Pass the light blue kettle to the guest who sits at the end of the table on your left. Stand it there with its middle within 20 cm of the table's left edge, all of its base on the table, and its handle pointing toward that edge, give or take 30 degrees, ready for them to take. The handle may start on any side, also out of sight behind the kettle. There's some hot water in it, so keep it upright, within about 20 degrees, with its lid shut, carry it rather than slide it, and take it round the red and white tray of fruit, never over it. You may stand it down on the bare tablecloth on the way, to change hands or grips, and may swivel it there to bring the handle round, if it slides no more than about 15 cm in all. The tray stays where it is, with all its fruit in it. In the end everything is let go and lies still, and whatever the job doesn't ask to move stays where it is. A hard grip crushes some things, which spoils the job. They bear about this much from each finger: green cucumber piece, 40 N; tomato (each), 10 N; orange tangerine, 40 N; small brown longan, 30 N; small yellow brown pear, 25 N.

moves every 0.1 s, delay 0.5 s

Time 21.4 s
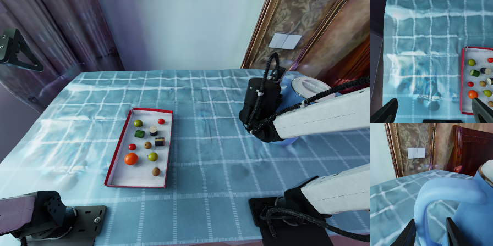C553 R584584351568513572573492433039 L408548321498589545600500505094

R504501508501503501500
R502500507
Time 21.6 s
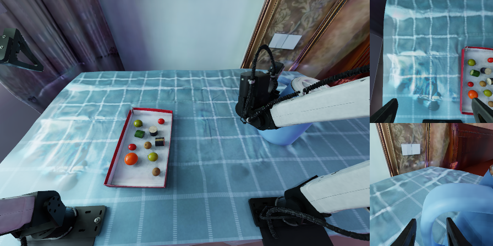C553 R585584354572517567569491428039 L408548321498589545600500505094

R503501507
R503501506
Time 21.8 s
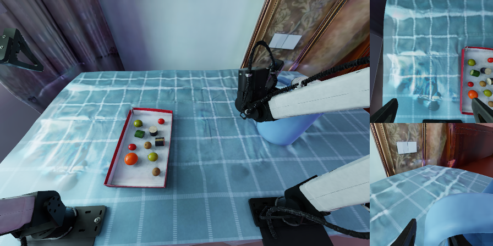C553 R586585357574519564566492426039 L408548321498589545600500505094

R503502506
R502501504
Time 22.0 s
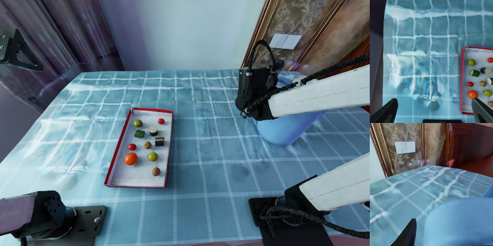C553 R587585357575519563566491425039 L408548321498589545600500505094

R502501502
hold
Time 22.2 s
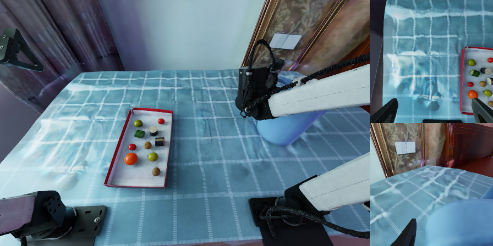C553 R587585357575519563566492425039 L408548321498589545600500505094

R501502499
R501502499
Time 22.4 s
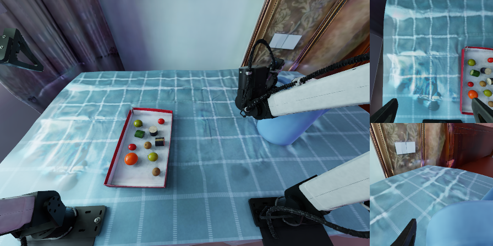C553 R587585358575519563565492425039 L408548321498589545600500505094

hold
hold
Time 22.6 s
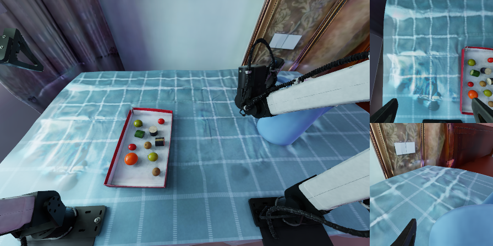C553 R587585359575519563565493424039 L408548321498589545600500505094

hold
hold
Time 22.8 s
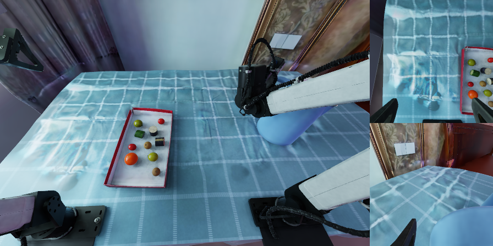C553 R588584359576519563565494424039 L408548321498589545600500505094

R500500500500500500461
R500500500500500500461
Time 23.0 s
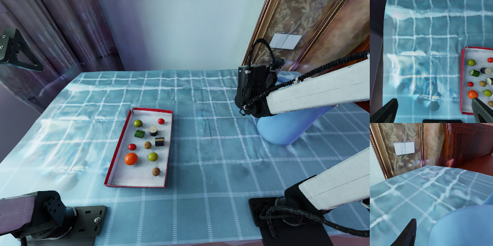C553 R588585359576519562564494424039 L408548321498589545600500505094

R499500500500500500485
R499499500498499498489
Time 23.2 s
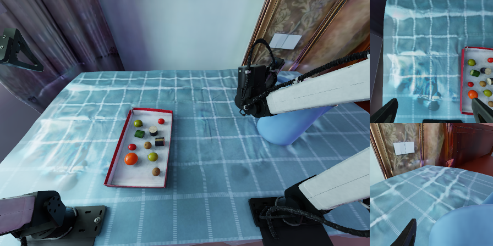C553 R588585359576519562564493424039 L408548321498589545600500505094

R499499500498499498489
R499499500498499498489
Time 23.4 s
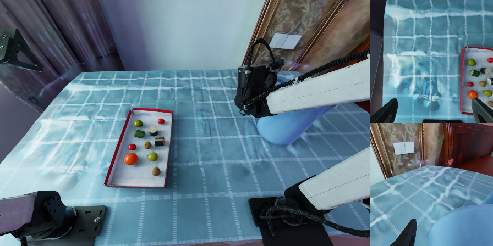C553 R588585359576519562564493423028 L408548321498589545600500505094

R501497498496500496490
R503496496495502494490
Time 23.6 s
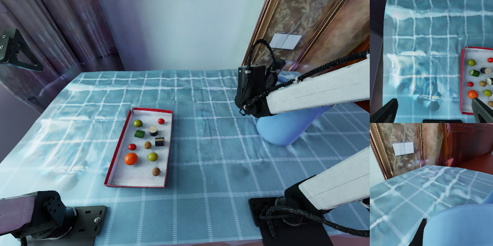C553 R588585359576519562564496423012 L408548321498589545600500505094

R505492494492503491490
R507489491489504489490
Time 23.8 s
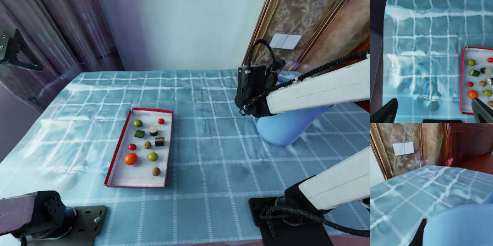C553 R588585359576519562564495423012 L408548321498589545600500505094

R508481489487505487490
R509473487487506487490
R505461489490505488490
R501447492495505491490
R488438501502503493490
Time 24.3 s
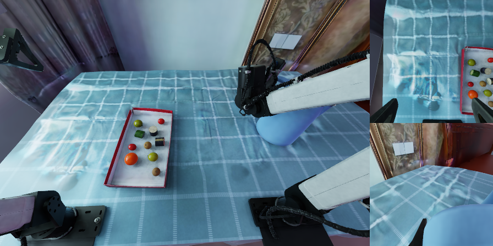C553 R588585359576519562564494423012 L408548321498589545600500505094

R476437507505501495490
R457448515506497495490
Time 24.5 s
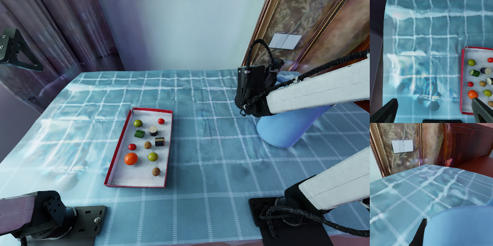C553 R588586358577520561563488424012 L408548321498589545600500505094

R445458521505495496490
R436471527503493495490
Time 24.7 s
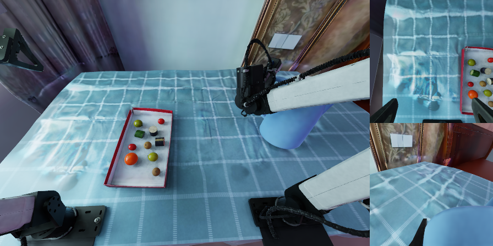C553 R588585358577522559563481425012 L408548321498589545600500505094

R431480531501491495490
R429482531501490495490
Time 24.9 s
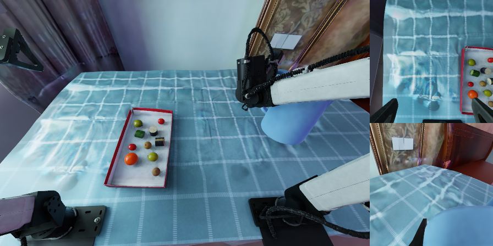C553 R586579360577521560564482425012 L408548321498589545600500505094

R429479532501490496490
R428476533500489495490
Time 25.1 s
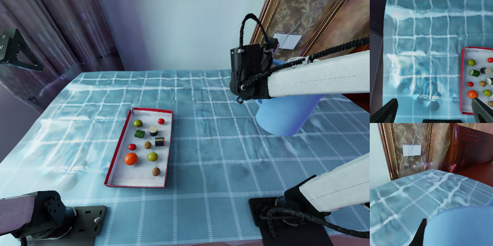C553 R577573364573520566568485428012 L408548321498589545600500505094

R426476533499487495490
R426477531498486494490
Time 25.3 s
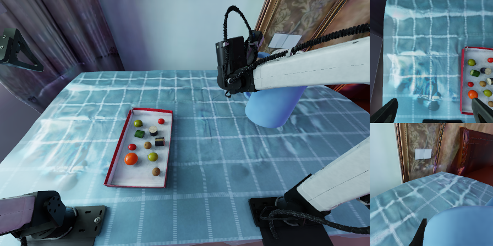C553 R565571371568519571573486434012 L408548321498589545600500505094

R426477531498486494490
R432476528501488495490
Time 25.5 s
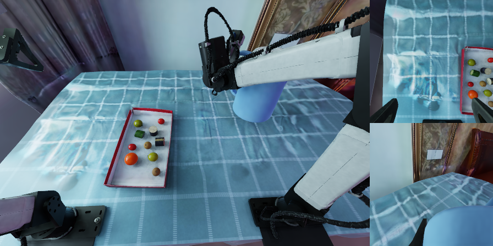C553 R552572377562519576578487439012 L408548321498589545600500505094

R438475526503489497490
R453478519505493499490
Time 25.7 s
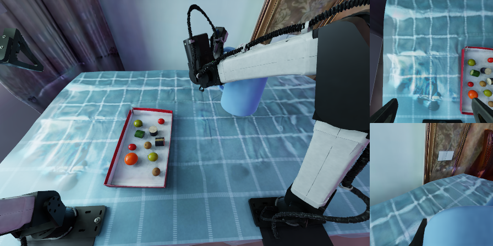C553 R539572383556519580583488445012 L408548321498589545600500505094

R465480515507496501490
R481485508507499501490
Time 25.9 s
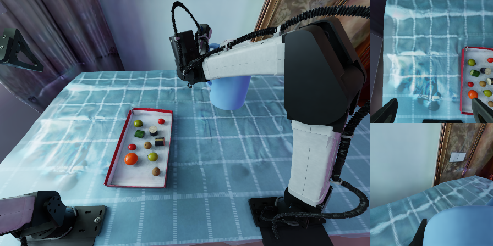C553 R526573389550519585587488452012 L408548321498589545600500505094

R492489503507501501490
R497491501506501501490
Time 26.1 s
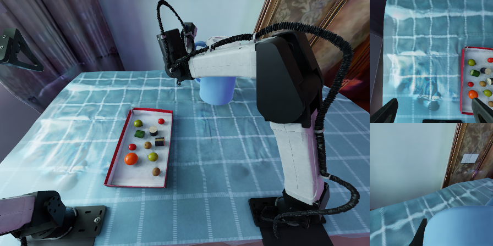C553 R514573395543519588590489458012 L408548321498589545600500505094

R497492500506500502490
R497496499504499503490
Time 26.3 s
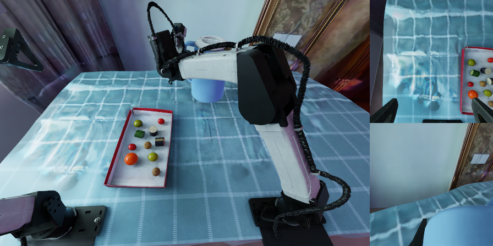C553 R505575398538519590592491463012 L408548321498589545600500505094

R496502499503498503490
R495502499502498503490
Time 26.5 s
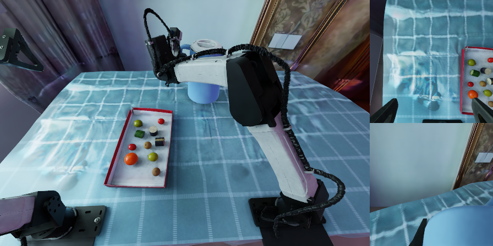C553 R502580400537519591593490464012 L408548321498589545600500505094

R495501499502499503490
R496503499502499502490
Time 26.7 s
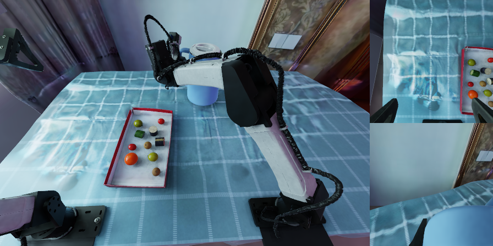C553 R502582400537519591593491464012 L408548321498589545600500505094

R496503499
R496503499501499502529
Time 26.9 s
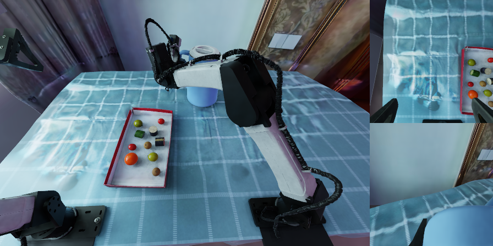C553 R502585400536520591593491465012 L408548321498589545600500505094

R496503499501499502529
R496503499501499502522
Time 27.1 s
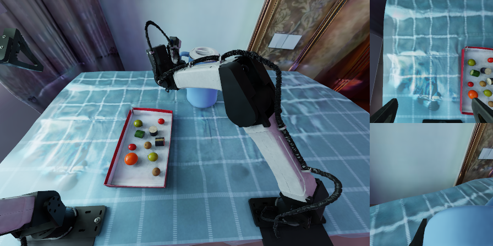C553 R501586400536520591593491465012 L408548321498589545600500505094

R496503499502499503500
R496503499502499503500
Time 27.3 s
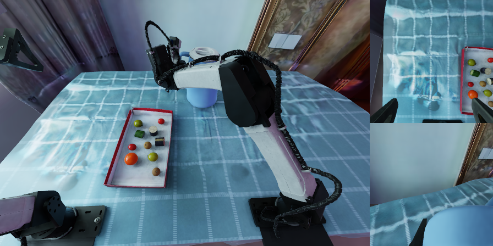C553 R501586400536520591593491465012 L408548321498589545600500505094

R496504499502499503500
R497505499
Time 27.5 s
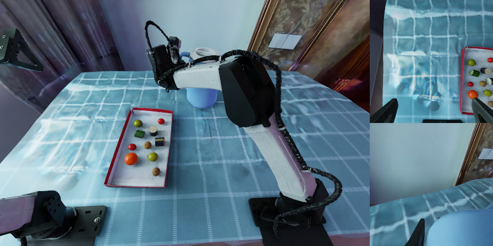C553 R502586400536520591593490465028 L408548321498589545600500505094

R497506498
R498505499
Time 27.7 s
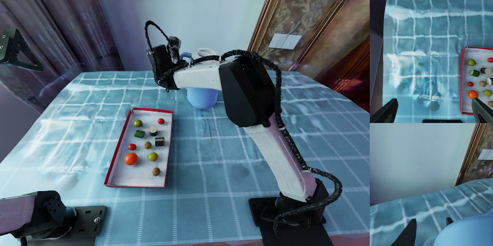C553 R502586400536520591593490465039 L408548321498589545600500505094

R499503500
R499502500
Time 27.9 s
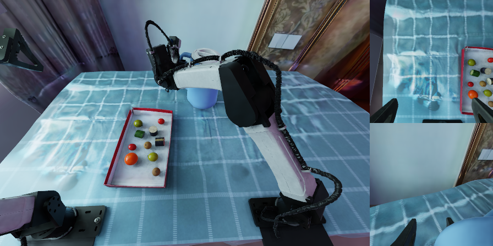C553 R501585400536519591593491465039 L408548321498589545600500505094

R500502500
R500503500
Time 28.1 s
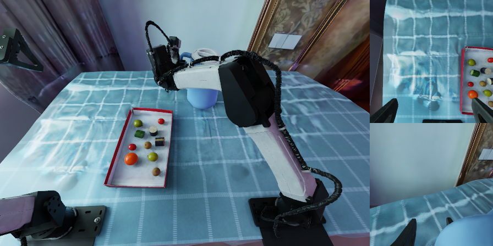C553 R501585400536519591593492465039 L408548321498589545600500505094

R500502501
hold
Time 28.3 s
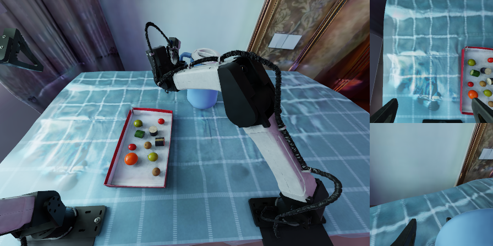C553 R501586400535519592594492466039 L408548321498589545600500505094

hold
hold
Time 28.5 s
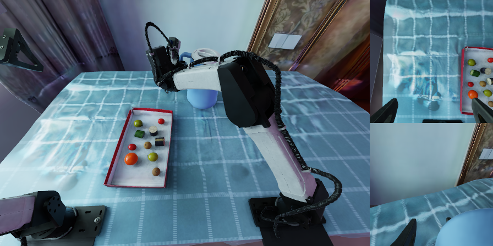C553 R501586400535519592594492466039 L408548321498589545600500505094

R501499496500501501500
R503498492501502501500
